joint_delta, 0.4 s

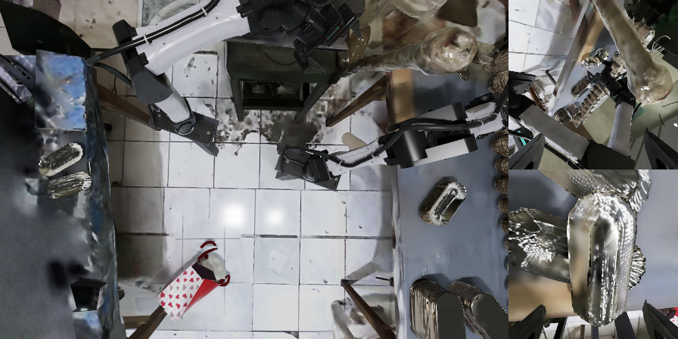R joints -52 112 83 -56 4 23, 227 -543 63, 2 -12 -99, -97 -25 1, 92. L joints -48 90 99 -51 27 -104, 222 -135 326, 11 -79 -60, 65 -40 64, 92. Camera -122 -42 860, 7 0 -100, 34 -94 3

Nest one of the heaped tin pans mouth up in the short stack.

R510481411586505513500
